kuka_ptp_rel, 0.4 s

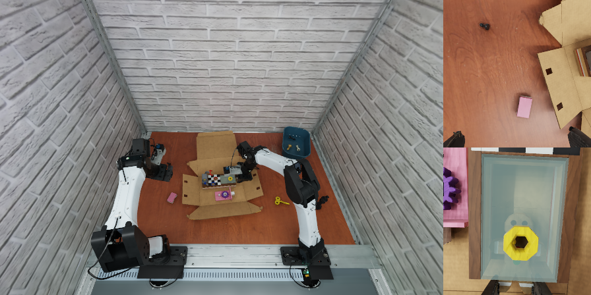R joints 30 124 94 -51 -17 -66, 359 -35 37, -4 33 -94, 99 13 0, 31. L joints 10 74 70 -62 8 18, 294 327 203, 41 -7 -91, -17 -99 0, 85. Camera -124 64 901, 63 -1 -78, 0 -100 1

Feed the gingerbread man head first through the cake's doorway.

R: PTP_REL {A1 0.01, A2 -0.03, A3 -0.18, A4 0.12, A5 0.01, A6 0.02}
R: GRIP(26.4)
L: GRIP(84.9)
